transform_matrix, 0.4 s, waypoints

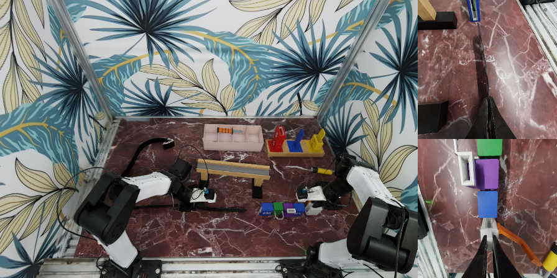R 207 -361 77, 0 18 -98, 100 -1 0, 8. L 214 65 37, -14 -65 -75, -98 19 2, 4. Camera -116 55 865, 63 -1 -77, -1 -100 1
right matrix: 0.008 1.000 -0.003 0.207 0.984 -0.007 0.178 -0.361 0.178 -0.005 -0.984 0.077; gripper: 0.008
left matrix: -0.127 -0.982 -0.139 0.214 -0.735 0.187 -0.651 0.065 0.666 0.020 -0.746 0.037; gripper: 0.004

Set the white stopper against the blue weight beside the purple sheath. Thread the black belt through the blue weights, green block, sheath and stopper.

right matrix: 0.013 1.000 -0.008 0.205 0.979 -0.011 0.205 -0.355 0.205 -0.011 -0.979 0.079; gripper: 0.000
left matrix: -0.123 -0.983 -0.135 0.215 -0.740 0.182 -0.647 0.065 0.661 0.020 -0.750 0.037; gripper: 0.000
